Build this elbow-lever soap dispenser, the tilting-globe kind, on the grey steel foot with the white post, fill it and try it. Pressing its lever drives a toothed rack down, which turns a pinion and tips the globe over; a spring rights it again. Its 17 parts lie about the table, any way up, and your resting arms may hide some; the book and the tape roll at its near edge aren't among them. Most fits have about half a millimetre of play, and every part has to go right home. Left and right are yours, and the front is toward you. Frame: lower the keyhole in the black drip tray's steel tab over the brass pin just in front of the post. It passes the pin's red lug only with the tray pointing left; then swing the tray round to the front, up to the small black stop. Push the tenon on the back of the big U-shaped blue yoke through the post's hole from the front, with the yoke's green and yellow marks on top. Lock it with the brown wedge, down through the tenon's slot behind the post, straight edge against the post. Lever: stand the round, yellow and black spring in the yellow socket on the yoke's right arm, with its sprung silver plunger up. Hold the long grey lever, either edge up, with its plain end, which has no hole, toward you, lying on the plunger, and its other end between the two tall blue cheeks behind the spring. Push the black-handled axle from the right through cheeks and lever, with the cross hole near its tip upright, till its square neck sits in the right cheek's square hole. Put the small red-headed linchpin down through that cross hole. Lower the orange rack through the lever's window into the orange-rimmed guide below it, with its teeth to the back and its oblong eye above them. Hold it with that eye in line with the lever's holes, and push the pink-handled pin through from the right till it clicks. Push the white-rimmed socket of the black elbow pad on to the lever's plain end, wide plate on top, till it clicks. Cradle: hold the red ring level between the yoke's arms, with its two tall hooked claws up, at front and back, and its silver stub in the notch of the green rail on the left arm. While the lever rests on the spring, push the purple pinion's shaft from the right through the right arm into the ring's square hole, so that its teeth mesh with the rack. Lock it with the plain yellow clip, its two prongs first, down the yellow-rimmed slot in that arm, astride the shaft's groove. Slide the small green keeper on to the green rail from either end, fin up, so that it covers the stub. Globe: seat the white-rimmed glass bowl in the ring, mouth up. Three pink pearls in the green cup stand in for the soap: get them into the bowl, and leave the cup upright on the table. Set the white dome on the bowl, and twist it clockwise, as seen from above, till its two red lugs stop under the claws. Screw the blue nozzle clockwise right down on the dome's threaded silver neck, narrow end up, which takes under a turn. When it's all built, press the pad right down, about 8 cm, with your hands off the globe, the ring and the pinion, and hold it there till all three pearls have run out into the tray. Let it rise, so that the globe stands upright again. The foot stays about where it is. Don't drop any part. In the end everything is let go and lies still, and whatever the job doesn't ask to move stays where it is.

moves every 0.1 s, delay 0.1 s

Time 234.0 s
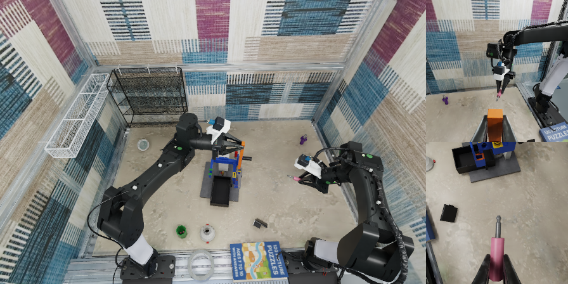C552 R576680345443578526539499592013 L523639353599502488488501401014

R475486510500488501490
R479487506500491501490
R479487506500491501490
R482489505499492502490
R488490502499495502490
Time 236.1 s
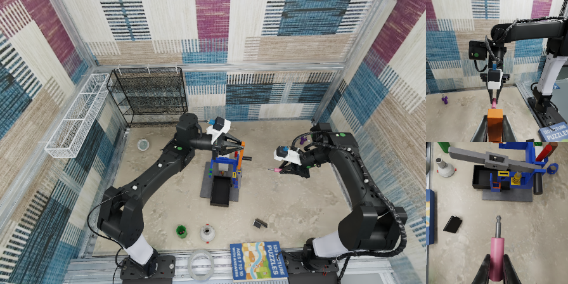C552 R561675351438578511515499599013 L523639353599502488488500401014

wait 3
L501504500
L502507500499500501490
L502507500
L503510500
L503513500
L503514500
L504516500
L505515500
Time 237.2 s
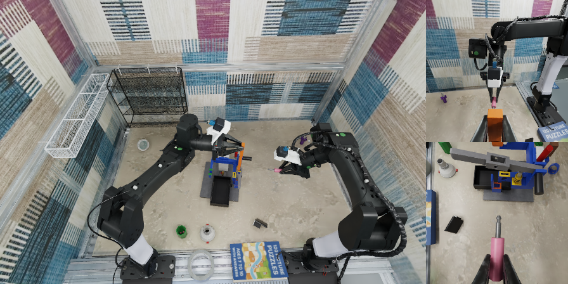C552 R561675351438577510515499599013 L523641353599502488488499401014

L505514500
L505512501
L504510502
L503509503
L503510503
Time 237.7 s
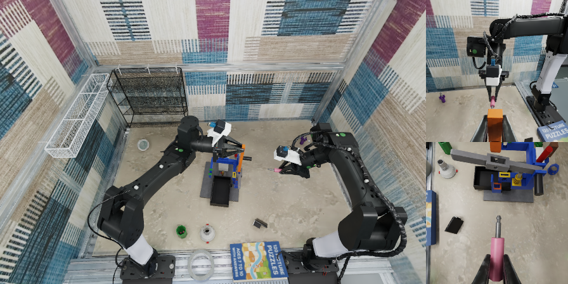C552 R561675351437577510515499599013 L524642352599502487487499401014

L503510503
L503509502
L502505502
L501501501
hold
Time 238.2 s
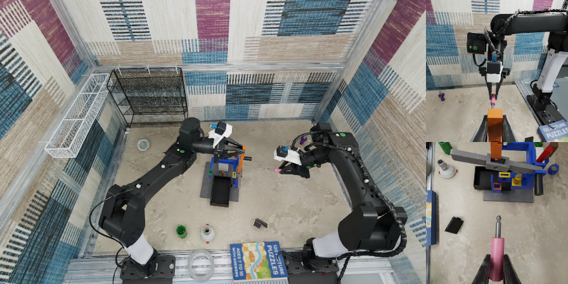C552 R561675351437577510515499599013 L524644353599503487487499401014

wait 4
L498499500
L497499500500499500490
L497499500
L497499500
L497497500
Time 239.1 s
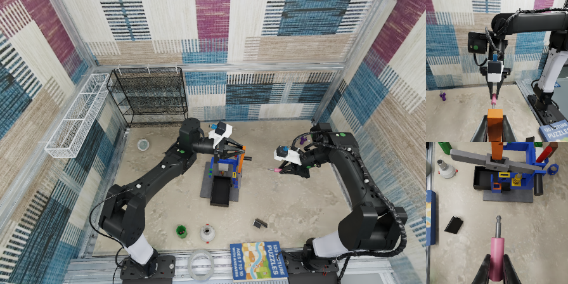C552 R561675351437577511515499599013 L524645353599503488488499401014

L497496500
L497496500
L498497499
L499497499
L499497498
L499496499
L499496499
L499497499
L499497499
L499498499
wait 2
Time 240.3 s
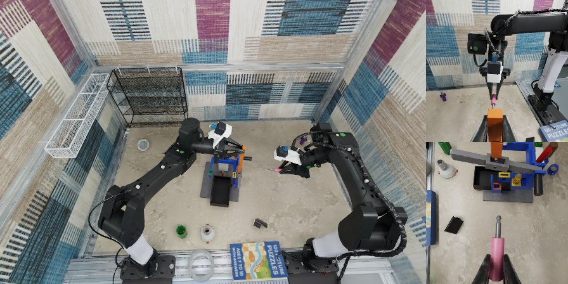C552 R561675351437577511515499599013 L524644353599503488488500401014

hold
hold
L500502501
L500503502
L500503501
L500503501
L500503501
L500502501
L500502501
L500502501
L500502501
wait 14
L500504501
L500507501499501500490
L500507501
L501508501
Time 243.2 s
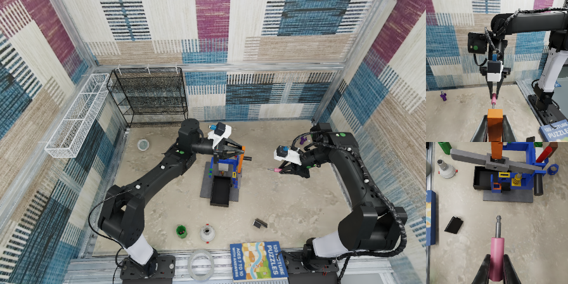C552 R561675351437577511515499599013 L524645353599502488488500401014

L501510501
L501511501
L501513501497500501490
L501511500
L501508500
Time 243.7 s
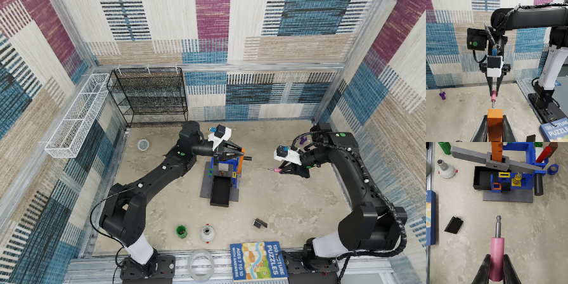C552 R561675351437577511515499599013 L524648353599502488488499401014

L501507501
L502508501
L502508501
L502509500
L502509500
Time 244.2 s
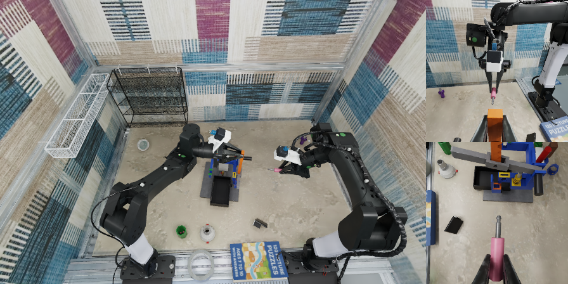C552 R561675351437577511515499599013 L524651353599502488488499401014

L502507500
L502508501
L502508501
L502508500
L502509500
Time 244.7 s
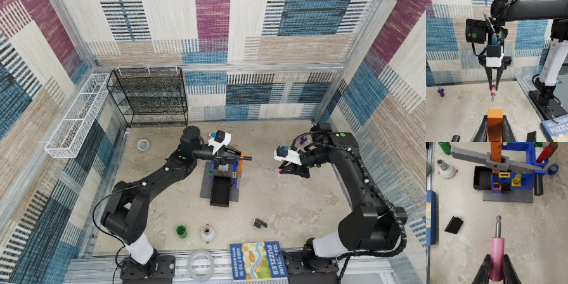C552 R561675351437577511515499599013 L524654353599502488488499401014

L502509500
L502508500
L502505500
L502502500
L502500500
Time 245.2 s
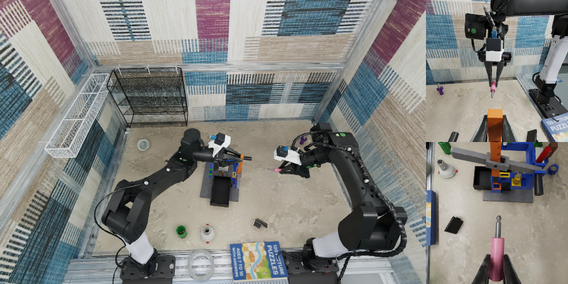C552 R561675351437577511515499599013 L524657353599502488488499401014

L502501500
L502501500
L502501500
L502501500
hold
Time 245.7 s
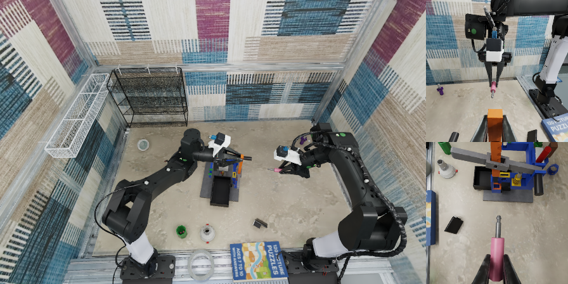C552 R561675351437577511515499599013 L524657353599502488488499401014

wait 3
L500502502
L499505504501499501490
L498507504
L499508502
L499509501
L499511500
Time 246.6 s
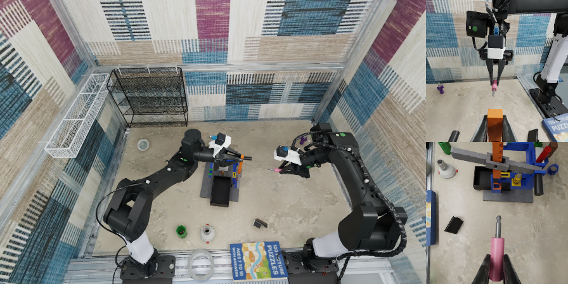C552 R561675351437577511515499599013 L524659353599503488488498401014

L499510500
L499509500
L500508499
L500510499
L500509499
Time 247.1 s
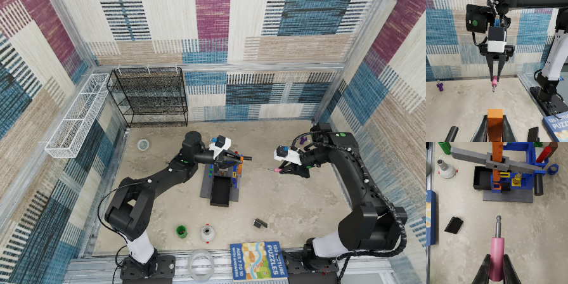C552 R561675351437577511515499599013 L524662353599503489489498401014

L500509499
L500508498
L500509497
L500508498
L500509498
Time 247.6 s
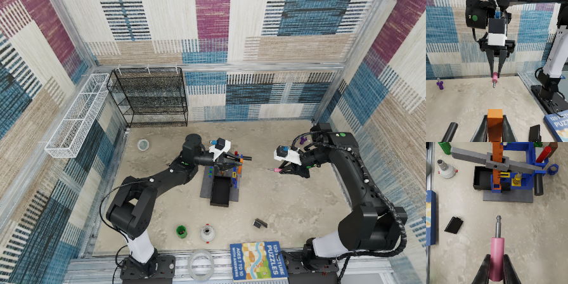C552 R561675351437577511515499599013 L524665353599503489489498401014

L500509498
L500510498
L500508498
L500505498
L500502498
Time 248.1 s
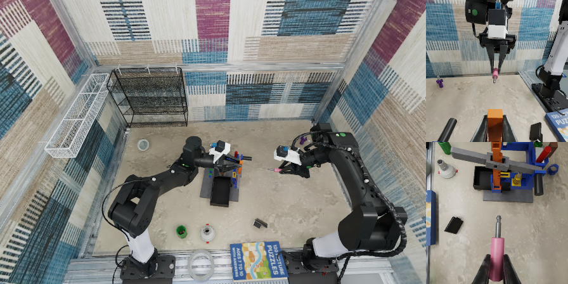C552 R561675351437577511515499599013 L524668353599503489489498401014

hold
hold
hold
hold
L499502499
L499504500
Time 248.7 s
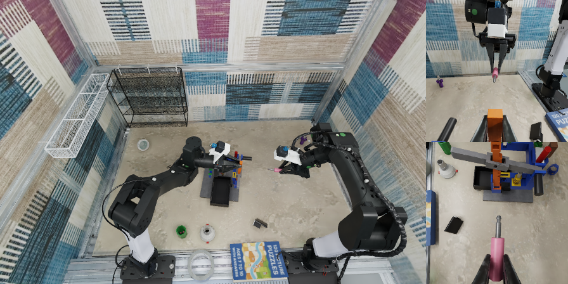C552 R561675351437577511515499599013 L524669353599503489489499401014

L498505501
L498506501
L499507500
L499508499
L499509499
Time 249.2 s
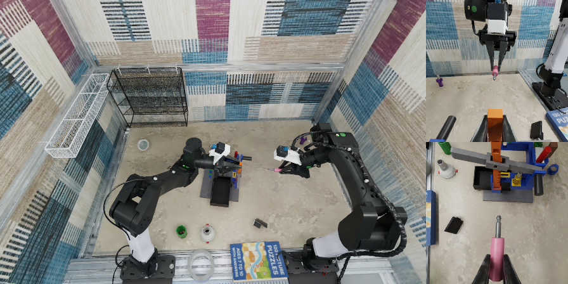C552 R561675351437577511515499599013 L524670353599503489489499401014

L499510500
L500509500
L499506500
L499502500
hold
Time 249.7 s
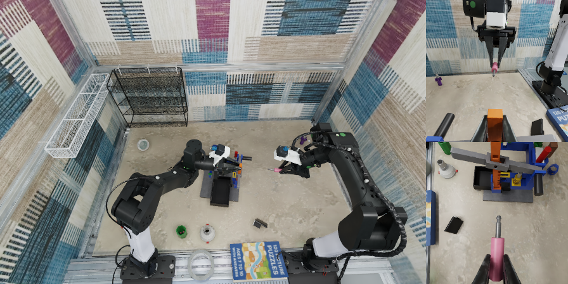C552 R561675351437577511515499599013 L524673353599503489489499401014

hold
L499503500
L500506499
L500508499
L500509499
L501509499
L501509499
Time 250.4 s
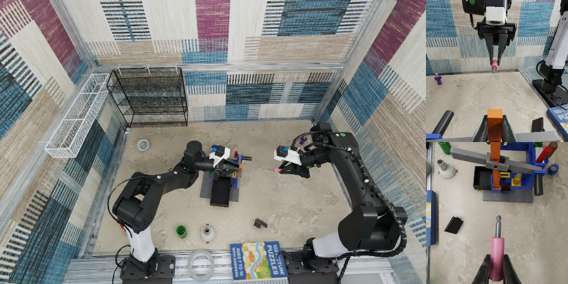C552 R561675351437577511515499599013 L524675353599503489489499401014

L501506499
L501503499
hold
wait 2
R486505500499500500490
R471509499
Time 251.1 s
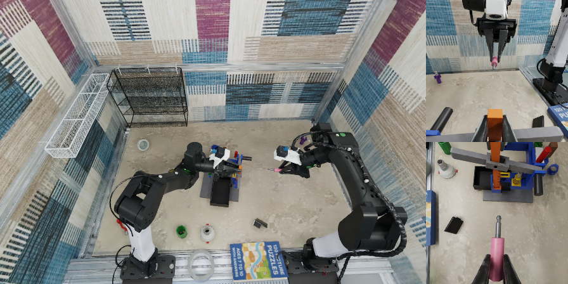C552 R560675351437577511515499599013 L524677353599503489489499401014

R466511499498500500490
R468513500
R476512505500504499490
R479512505500504498490
R483510506501504498490
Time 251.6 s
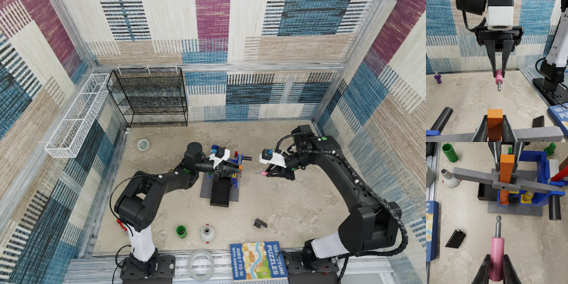C552 R547679350436577505512503599013 L524677353599503489489499401014

R488508506502504498490
R491509505501504499490
R493509504501503499490
R493508504501502499490
R493507503502502498490
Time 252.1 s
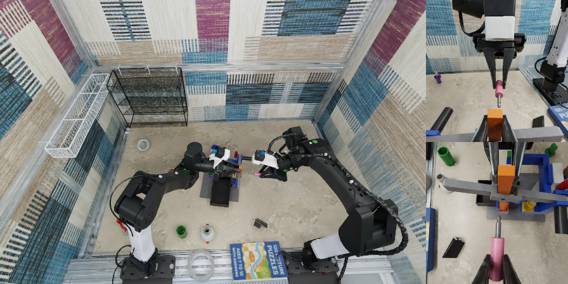C552 R542682350436577506514503599013 L524677353599503489489499401014

R493508503502502498490
R493509503
R495507503
R498505504
R500505503
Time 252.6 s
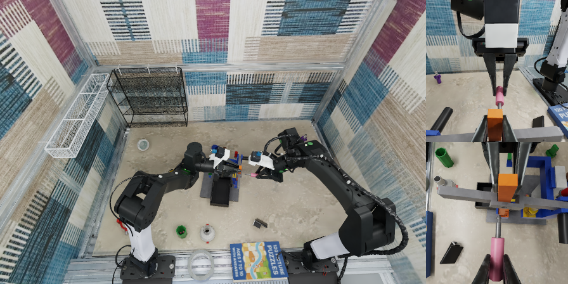C552 R539683351436577507514503599013 L524677353599503489489499401014

R501505502
R501505502
R501505502
R501503501
hold
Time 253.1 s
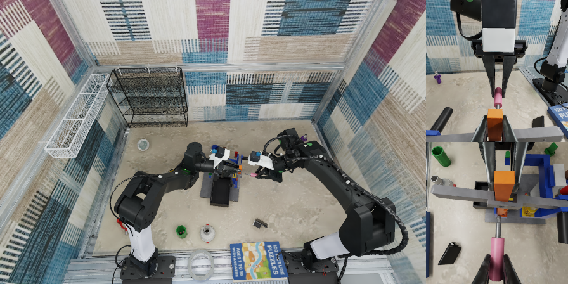C552 R539685351437577508515502599013 L524677353599503489489499401014

hold
hold
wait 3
R497499500
R494499502
R492499503500499501490
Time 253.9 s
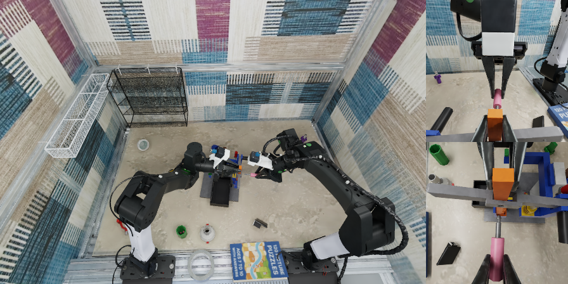C552 R539685351438578508515501599013 L524677353599503489489499401014

R492499505
R495499505
R496499506
R497499506
R498499506
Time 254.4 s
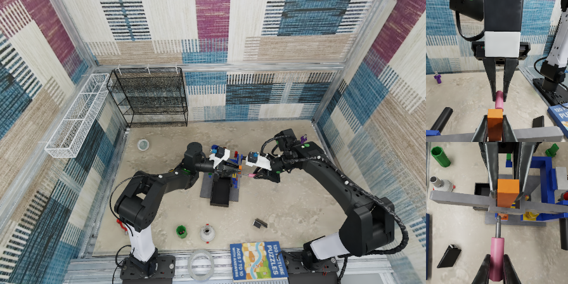C552 R537685351437577508515501599013 L524677353599503489489499401014

R498499506
R498499506
R498500505
R499500503
hold
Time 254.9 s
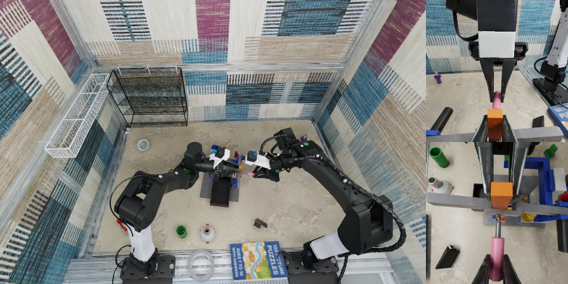C552 R537685352437577508515502599013 L524677353599503489489499401014

hold
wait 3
R497500500
R494500501
R492499501
R491499501
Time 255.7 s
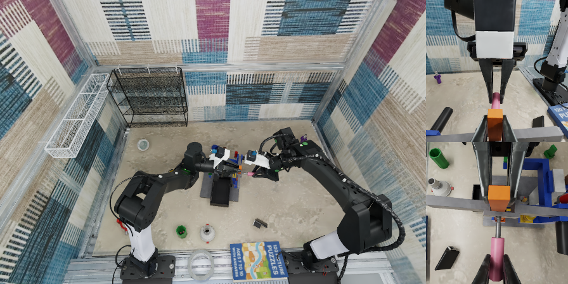C552 R536685353437577508515502599013 L524677353599503489489499401014

R491499501
R492500502
R492499502
R492499502
R492499502
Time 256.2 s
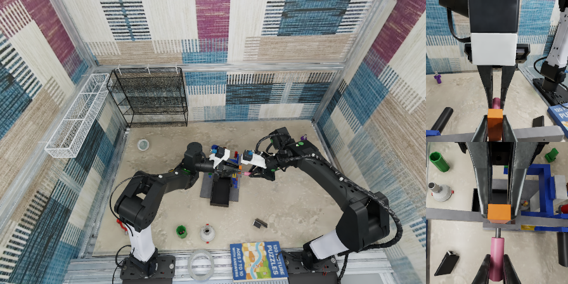C552 R533685353437577507514502599013 L524677353599503489489499401014

R492499502
R492499502
R491499502
R493499502
R495499502
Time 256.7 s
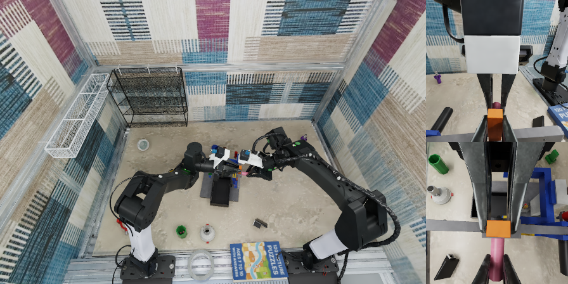C552 R530685353437578508515502599013 L524677353599503489489499401014

R496499501
R496499501
R496499501
R496499501
R496499502
R496499501
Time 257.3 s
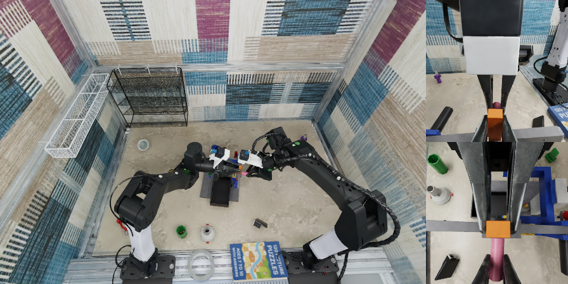C552 R530685353438578508516503599013 L524677353599503489489499401014

R500500500500500500490
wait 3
R500500500500500500525 L500500500501501500525
R500500500500500500525 L500500500501501500525
R500500500500500500520 L500500500500501500520
R503501499
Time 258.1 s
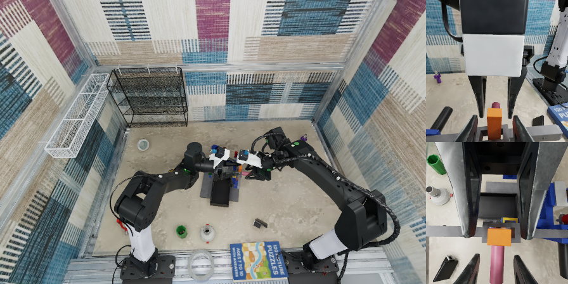C552 R529684353438578508515501599037 L524677353599503489489499401037

R504501499
R504501499
R503501499
R503501498
R506495498 L493498502
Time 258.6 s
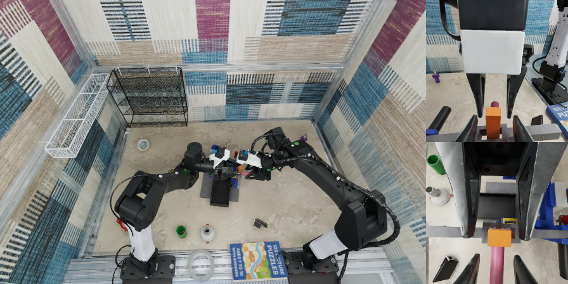C552 R529685353438578508515501599037 L524678353599504488488498401037

R510491498 L487498503
R511488498 L484498503501499500500
R508491497 L486498503
R506491495 L487498500
R506490495 L488497497
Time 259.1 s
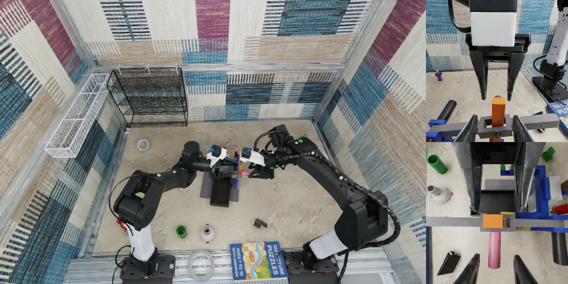C552 R532683354439579508517503598037 L521678355599504488488498401037

R506488496 L487497497
R506488496 L486495497
R505488495 L486494497500499500500
R505488495502498502500 L487493496
R503490495502498502500 L490492496
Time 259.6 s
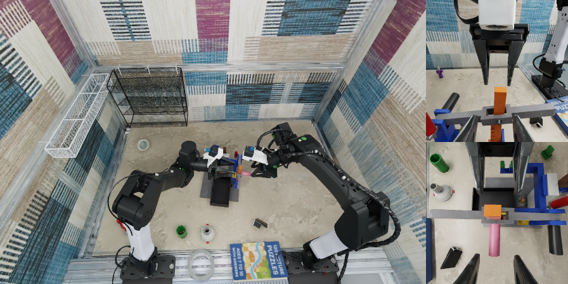C552 R535680354439579508517504598037 L517679355599504489489496401037

R501491495502498502500 L493492495
R500491495502498502500 L494493495
R500491496502498502500 L495493495
R499491496503498502500 L495493495
R499491496503498502500 L495493495
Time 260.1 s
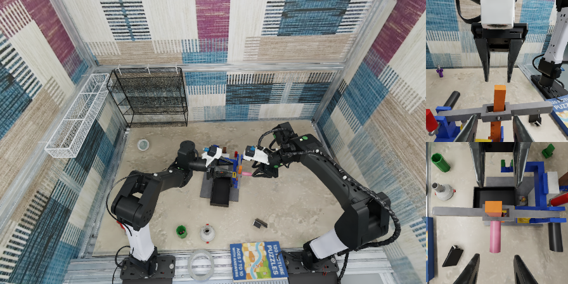C552 R536680353439579507517504598037 L517679355599504489489496401037

R500492497502498502500 L496493497
R500495498 L497495499
R500498499
hold
hold
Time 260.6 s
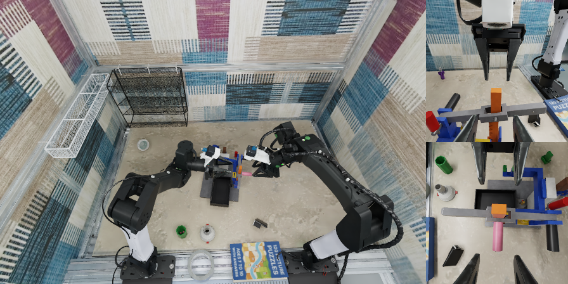C552 R535678352438578507515503599037 L515677354599504489489498401037

hold
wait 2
R514496503500503505537 L508488498495499502500
R528492506499505511537 L515475497489497505500
R529492505499505511519 L516471498488497505500
R529492501499504514500 L520462496487495506540
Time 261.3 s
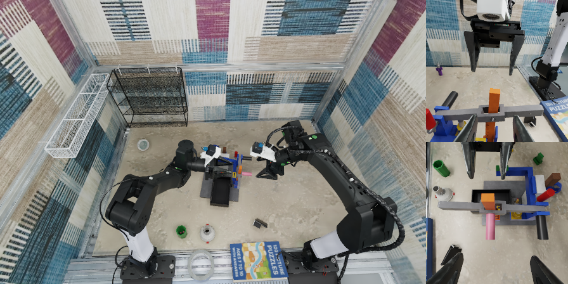C552 R542676356434574512521503598073 L516675353599506490490492401037

R526491497499503516500 L520463494483494508540
R522493495499502515500 L517472495483494509526
R526489496501504516500 L518475494481493510506
R526487495503504518500 L519480494479492512500
R518490495502503515500 L516488496482493511500
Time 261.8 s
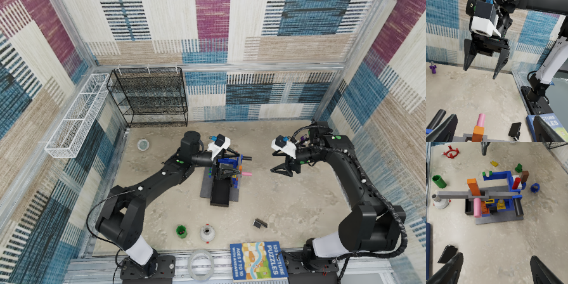C552 R557670358423560522530504595073 L523661349599514492496473404082

R521489495504505516500 L518490495483493512500
R522488495506505518500 L518493495482492514500
R530489495508508519500 L522494492480491516500
R534490496510510519500 L523497490480491517500
R526500494510508517500 L522505491480490519500
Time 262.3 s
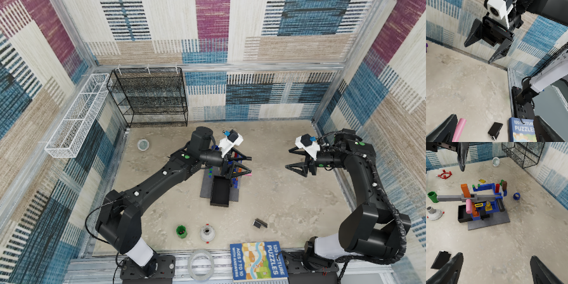C552 R569666359418544537542502591073 L529657345596526493506456410082

R520508493509507516500 L521513492480490521500
R509508495507503511500 L520521492480490523500
R502504498505501507500 L519527491481489525500
R498499499503499504500 L516530489482489526500
R497501498501499504500 L515529487484489526500
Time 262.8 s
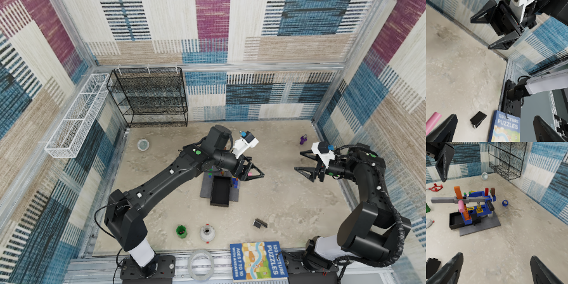C552 R578667358417529548550499587073 L537659339588546493524442422082

R497502498499499503500 L512530486486489526500
R496503497498499503500 L510531485487490527500
R497504498498500503500 L507532484489490528500
R498504498497500502500 L505532483490490529500
R499502499 L501534481492490529500
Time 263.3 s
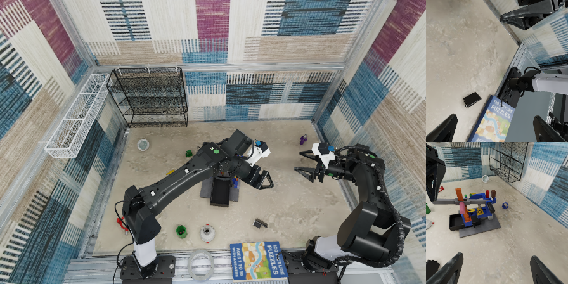C552 R577668357416527547549499587073 L542667330570571491550442435082

L498535480494490530500
L496537480496491531500
L495538481498491531500
L495542482500492531500
L494546482502492532500
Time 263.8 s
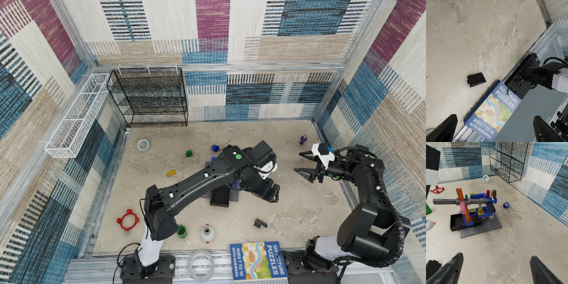C552 R577668357416527547549500587073 L543676322548587490568456441082

L497550486503493530500
L500552490505494527500
L499548494505494523500
L500544497506495520500
L500538497506496517500
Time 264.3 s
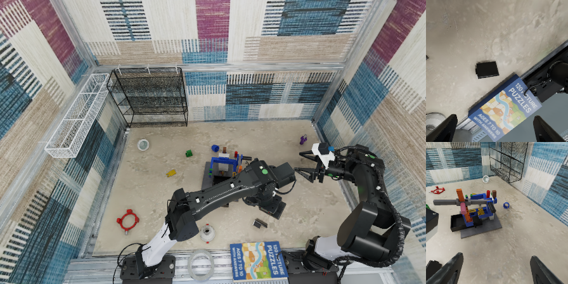C552 R577668357416527547549500587073 L544694315518598494580482443082

L501534498506497514500
L500530497505497513500
L500524498505497511500
L499521500504498509500
L498520500504498507500
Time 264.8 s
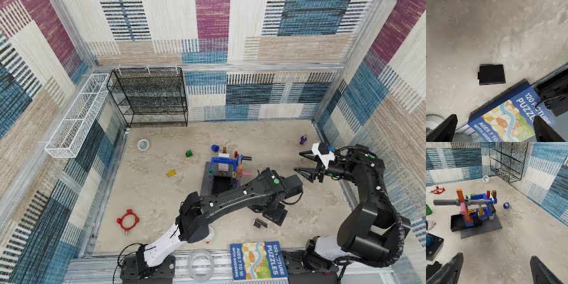C552 R577667357416527547549500587073 L546701314509600497582491444082

L497520500503498507500
L496522499503498507500
L497522498503499507500
L497524497502499507500
L498521498502499506500
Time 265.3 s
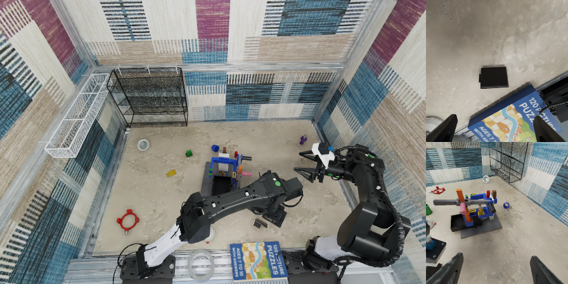C552 R577668357416527547549500587073 L545704315506600499583494444082

L498519498502499506500
L497517498502499506500
L497516498502499506500
L497516498502499506500
L496515498502499506500
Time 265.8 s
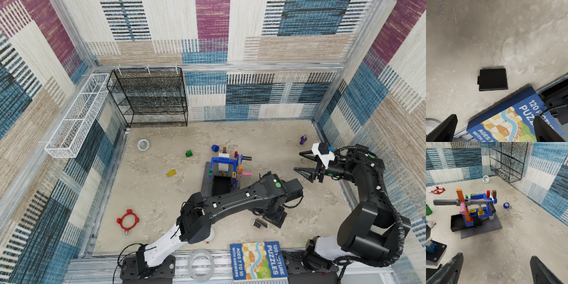C552 R577668357416527547549500587073 L546706314507600499583494444082

L496515498502499507500
L496514498501499506500
L497511499501500505500
L498502501
L498496501
